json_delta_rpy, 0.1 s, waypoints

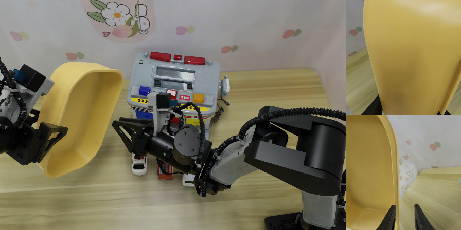R 268 101 163, 61 79 5, 58 -40 -71, 26. L 225 218 277, 51 -45 -73, -67 -75 0, 58. Camera -47 25 752, 48 -7 -88, -14 -99 0

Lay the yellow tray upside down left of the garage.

{"right": {"position": {"x": 19.5, "y": -46.1, "z": 44.9}, "rotation": {"roll": 5.5, "pitch": -4.0, "yaw": -5.9}}, "left": {"position": {"x": 1.0, "y": 1.7, "z": -0.4}, "rotation": {"roll": 0.2, "pitch": -0.5, "yaw": 0.4}, "grip": 0.18}}
